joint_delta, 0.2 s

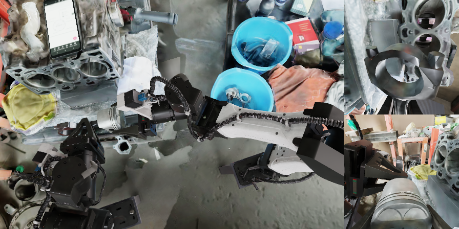R joints 46 87 40 36 -33 -1, 232 112 643, 18 97 -16, 98 -20 -9, 63. L joints -27 28 25 -22 -16 -102, 244 189 637, 90 -15 -40, 41 2 91, 17. Camera 64 26 1247, 22 -7 -97, -31 -95 0

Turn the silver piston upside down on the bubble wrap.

R497493499512505122459 L501503492570498506495
